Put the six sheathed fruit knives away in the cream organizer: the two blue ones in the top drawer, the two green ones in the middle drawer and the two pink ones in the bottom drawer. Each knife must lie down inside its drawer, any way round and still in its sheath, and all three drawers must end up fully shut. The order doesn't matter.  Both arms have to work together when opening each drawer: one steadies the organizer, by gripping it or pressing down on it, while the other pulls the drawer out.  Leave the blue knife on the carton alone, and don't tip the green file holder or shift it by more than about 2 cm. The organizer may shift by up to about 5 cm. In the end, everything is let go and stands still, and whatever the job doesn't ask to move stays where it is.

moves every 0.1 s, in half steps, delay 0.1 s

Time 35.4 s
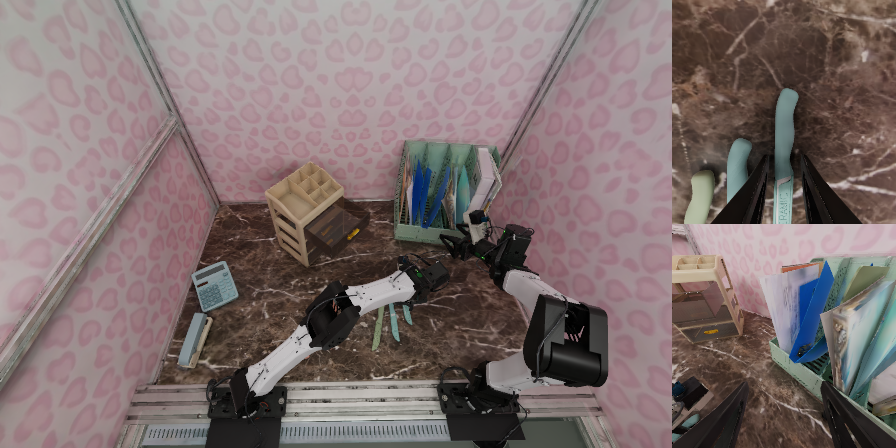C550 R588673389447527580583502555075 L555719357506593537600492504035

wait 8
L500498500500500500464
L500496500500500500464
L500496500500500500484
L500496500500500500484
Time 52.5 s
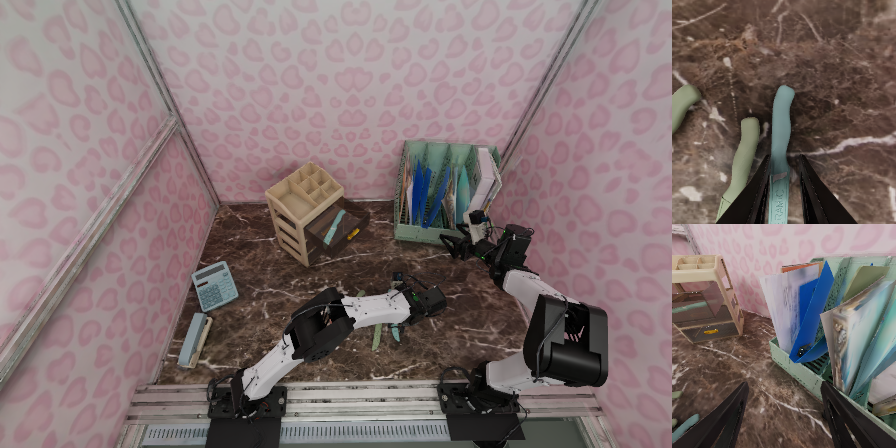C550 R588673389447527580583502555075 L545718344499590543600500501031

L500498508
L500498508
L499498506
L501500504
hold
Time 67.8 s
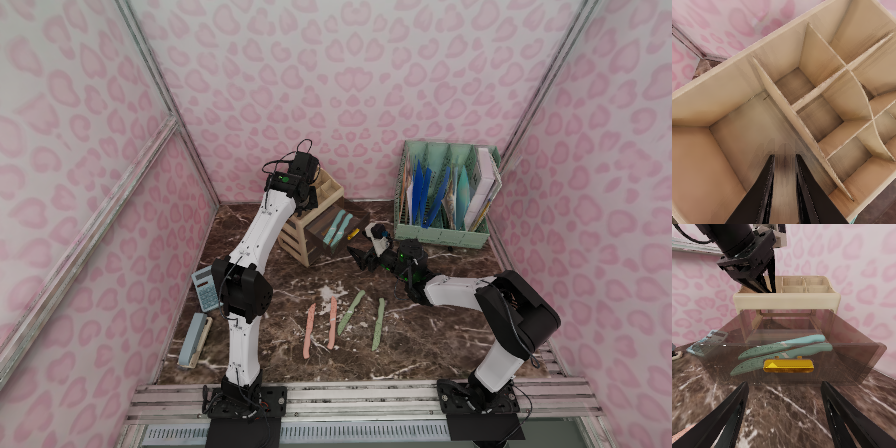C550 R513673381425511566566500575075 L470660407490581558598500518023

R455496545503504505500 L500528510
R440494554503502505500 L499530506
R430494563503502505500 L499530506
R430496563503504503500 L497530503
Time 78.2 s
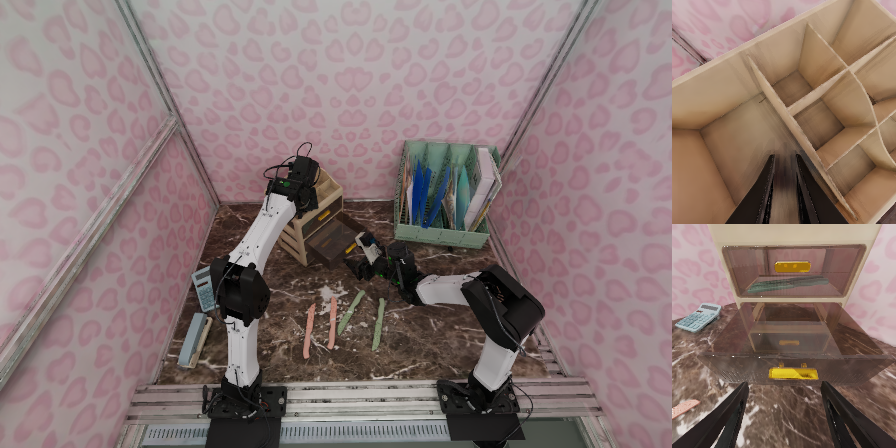C550 R514689378429530563567501575075 L469661408489579561598500519023

R551472478 L500416480513502501500
R544484494 L505396474523502501500
R540498505 L507380466529500500500
R551506509 L510362455533500501500
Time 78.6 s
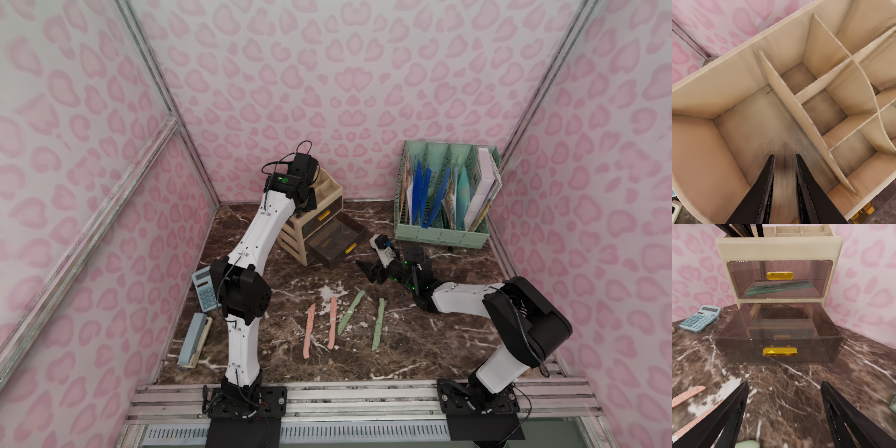C550 R524686376430528566569501573075 L469659405487581558598503518023

R563504515 L513350446536500498500
R565502516502492502500 L512352442536500498500
R552500513502492502500 L506374456532498497500
R550502513502490502500 L518410451524498497500
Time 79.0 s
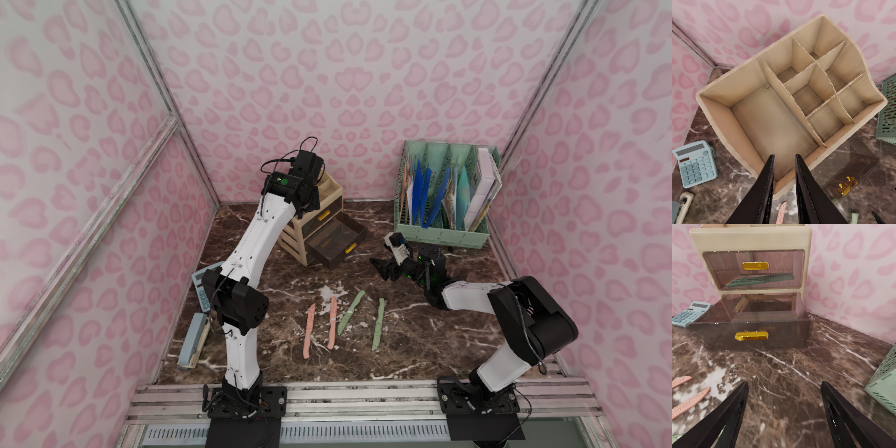C550 R536688381432529567571502571075 L473647396488576564599504515023

R552508513502490502500 L531438446516500497500
R552510513502490500500 L546458439511502495500
R548516512500492500500 L551468435507504494500
R534522507498490498500 L550474438506502492500
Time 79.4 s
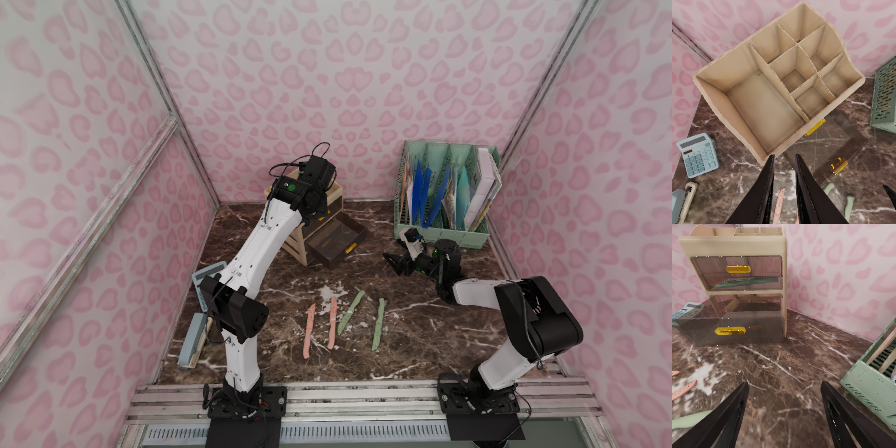C550 R545687384431527568570501571075 L479649389488578561599506511023

R517520502496490499500 L530462459510500492500
R515518505498492500500 L530464459510498490500
R516516507498492500500 L535466455510500490500
R523516511496494501500 L543476445508502490500
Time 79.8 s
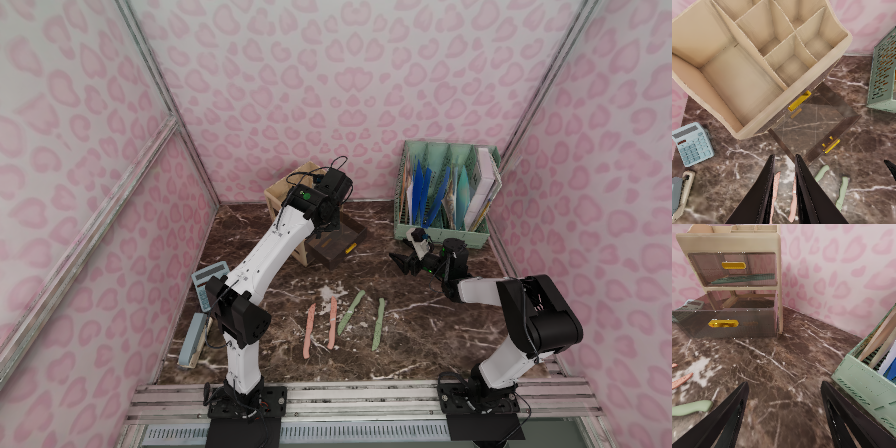C550 R550689385430527566569501572075 L487654381490583555599508507023

R519512510498494500500 L537470455510502490500
R515506511498494500500 L539468456510502488500
R513508511498494500500 L542470458507500486500
R517508513 L548478448505502487500
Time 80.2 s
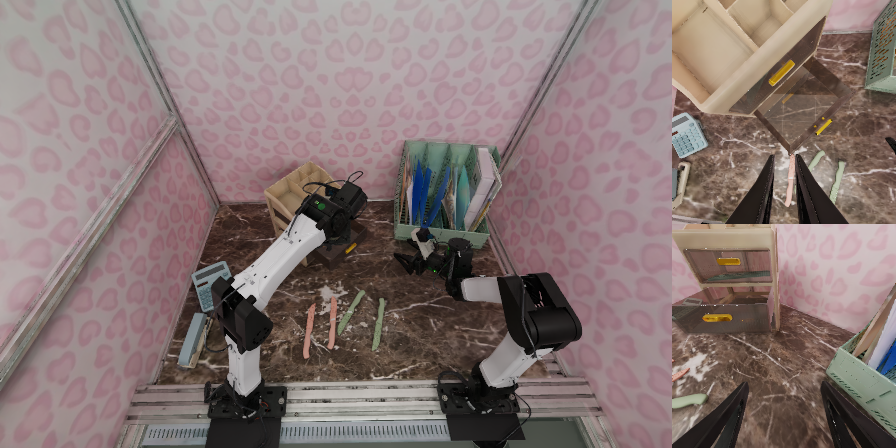C550 R553690386430527566569501573075 L493659374491585551600509503023

R512512510 L542474458505502487500
R510512508496494501500 L545482455503504487500
R508512508496494501500 L548486457501502487500
R510510510496496501500 L556496449499504488500
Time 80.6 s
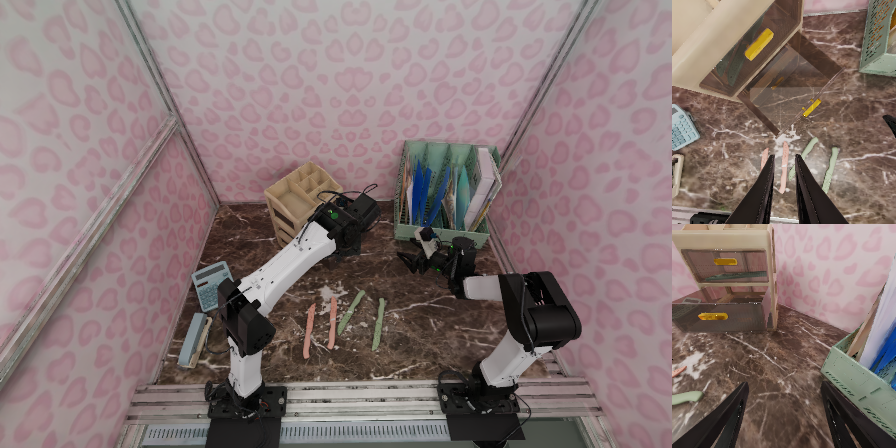C550 R556690387430526566569501573075 L500662366492588548600509500023

R508510508 L548492459501504487500
R503508505 L550504460497504488500
R501510506496496499500 L553510462495504489500
R503510505496496499500 L560518456493504489500
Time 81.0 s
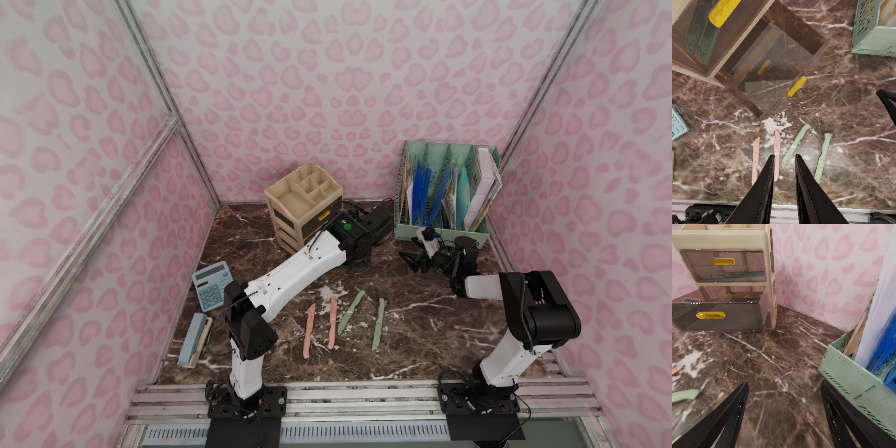C550 R557690387430526566568500573075 L507666358495590543600508495023

R504510507496496499500 L551512464496504491500
R501510506494496501500 L551516464496504491500
R499510506494496501500 L550520466497504488500
R499512504494496501500 L555532461495506489500
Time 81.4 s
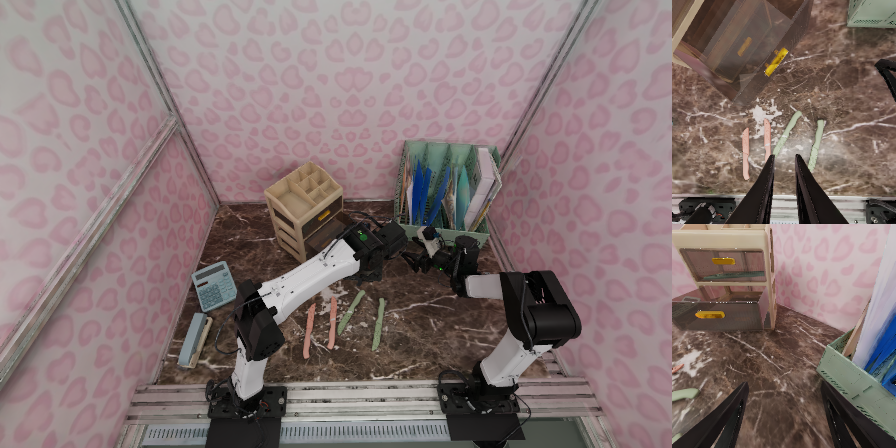C550 R558690388429526566568500573075 L514672351496593537599508491023

R499512504494498501500 L551520472499506488500
R500510502 L556524477500506484500
R500506500 L555530481500506484500
L558542477500508484500
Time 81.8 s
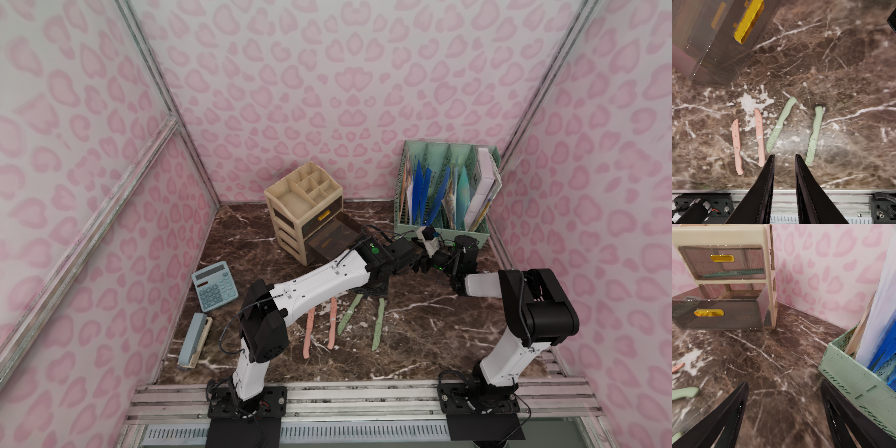C550 R558691388429527565568501574075 L518681345495595531599509487023

L554526486502506483500
L556530485502508481500
L557534489502508481500
L557544487502510481500
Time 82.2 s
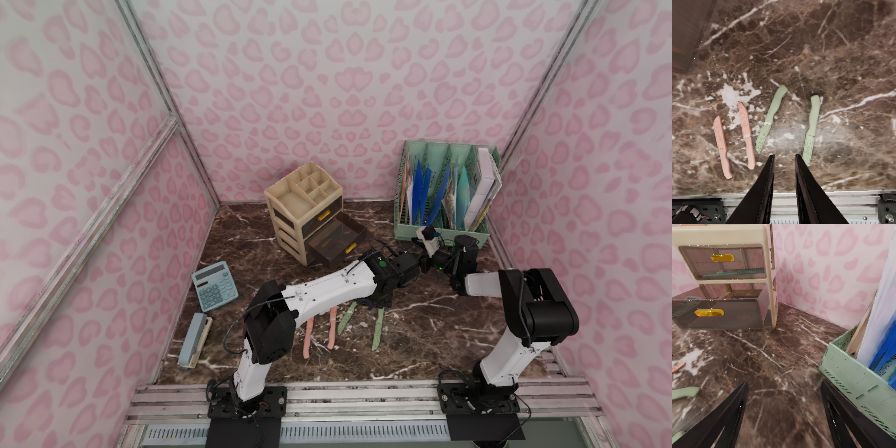C550 R558692388428527564567502574075 L522691341497596526598508482023

L555532490502508483500
L556524492504508483500
L554512496504508481500
L549510497504508483500
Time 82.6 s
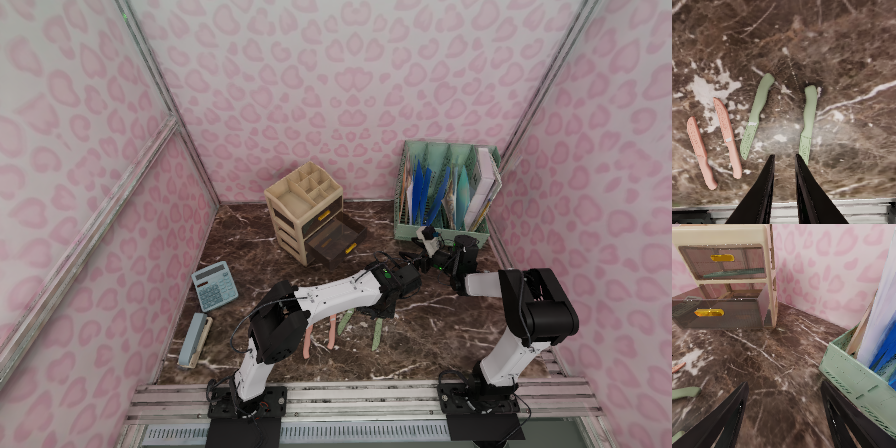C550 R558692388428527564567502574075 L525701337498597523598507479023

L545508498505508485500
L541504499505506485500
L539500500507506484500
L537494502507506486500
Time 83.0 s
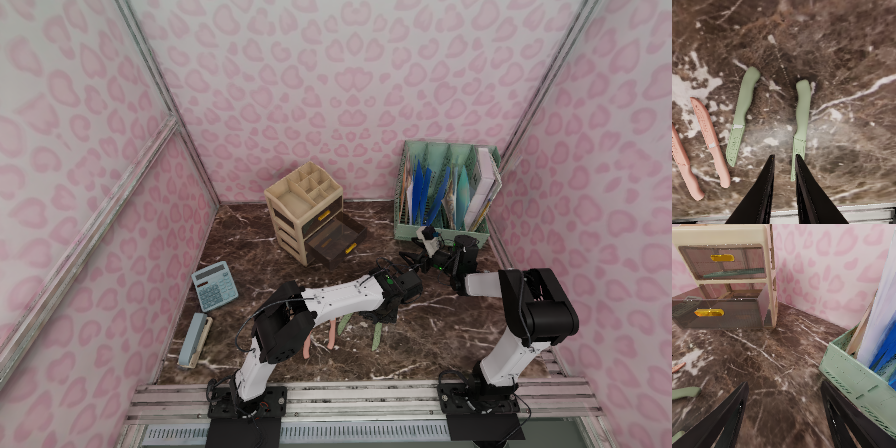C550 R558692388428527564567502574075 L527706335500598521597505477023

L537492502507506486500
L537492502505506487500
L537494502505506487500
L533490503506506488500
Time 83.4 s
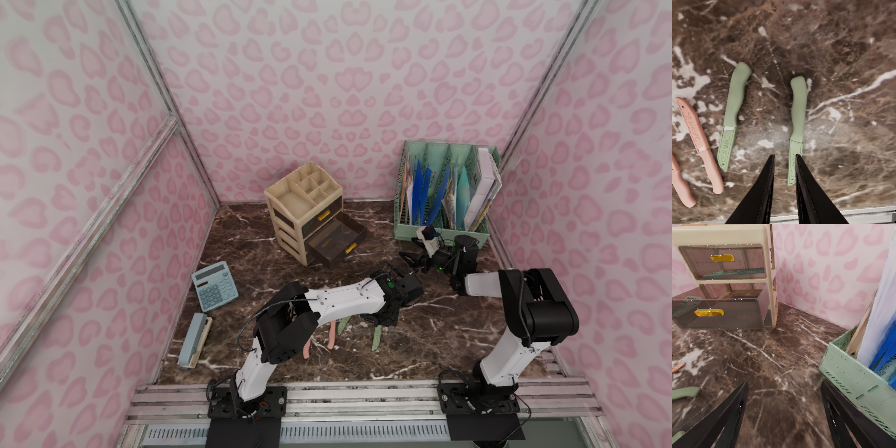C550 R558692388428527564567502574075 L529709335501598520597504475023

L531486503508504488500
L530480506508504488500
L528478506508504488500
L526476508508502488500
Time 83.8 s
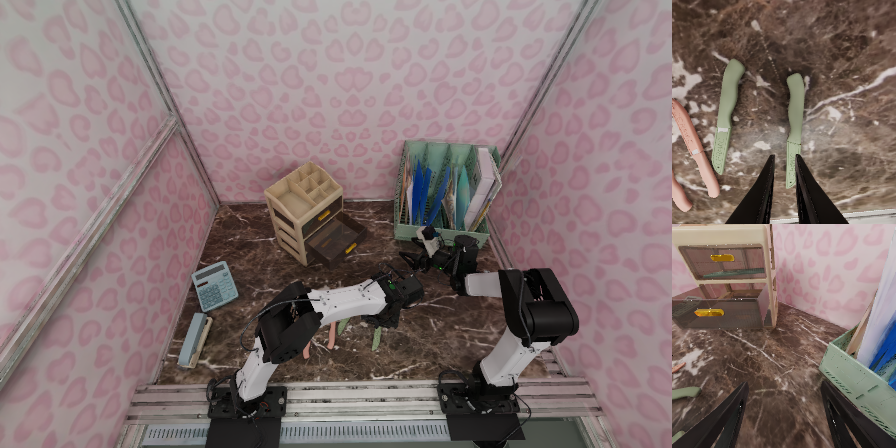C550 R558692388428527564567502574075 L529710334501598519597504475023

L526476508508502488500
L524478507506502488500
L520478508506502490500
L516480507505502493500
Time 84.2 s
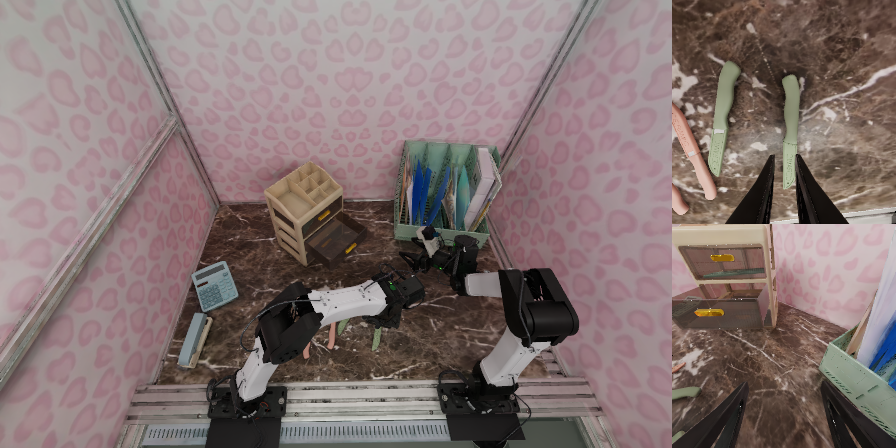C550 R558692388428527564567502574075 L531710334503598520597502474023

L512480506505500493500
L507482505503500495500
L503486503
L501486504
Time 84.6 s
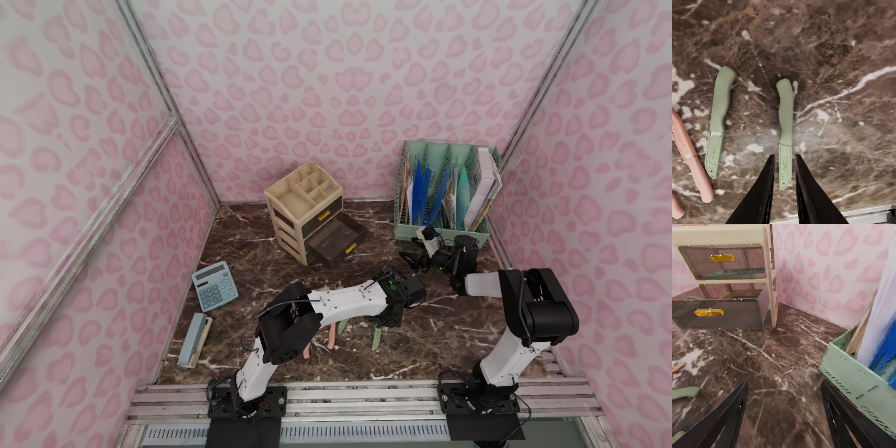C550 R558692388428527564567502574075 L532709335505598521596501473023

L500488502
L498492502
L498496500
hold
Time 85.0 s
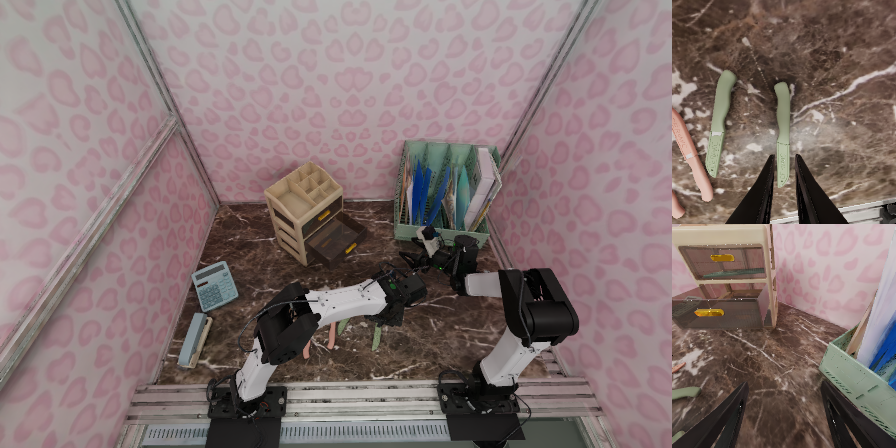C550 R558692388428527564567502574075 L533707335507597522596499473023

hold
hold
L499520504500500500515
L500534508500502500515
L500546508500502502508
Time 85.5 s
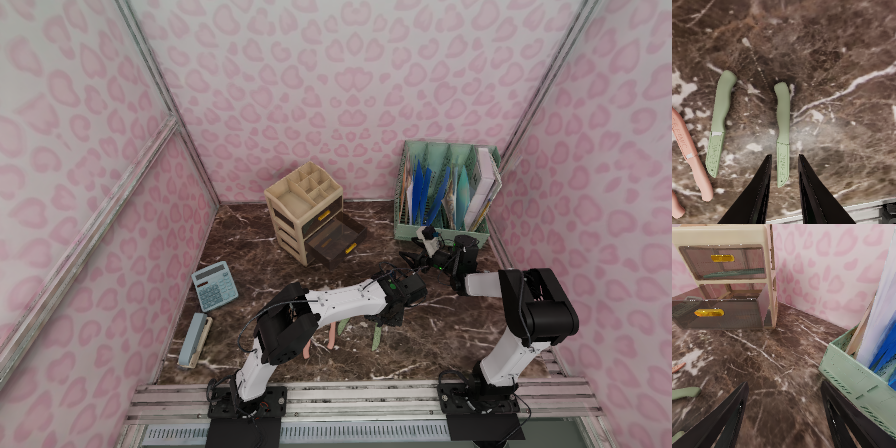C550 R558692388428527564567502574075 L533707335507597522596499473033

L499554506
L495558505
L493562506497502507500
L489566505496502509500
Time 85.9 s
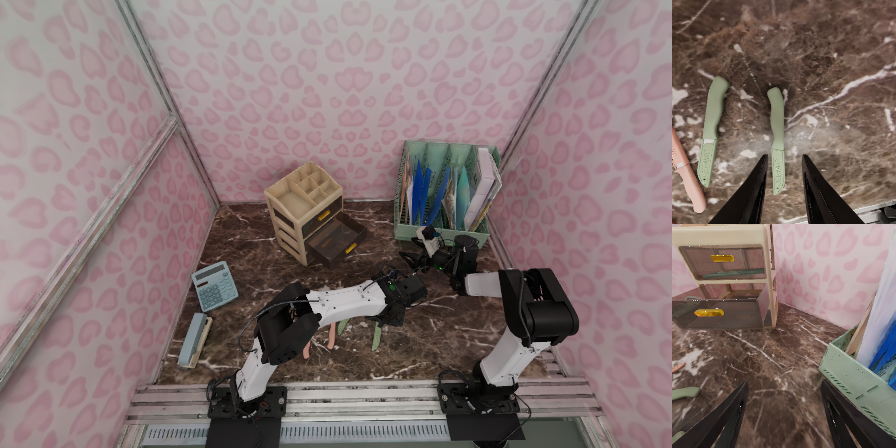C550 R558692388428527564567502574075 L535708336511597524596497472037

L487566505496502509500
L487562505496500509500
L486562503496500509500
L488558503496500509500
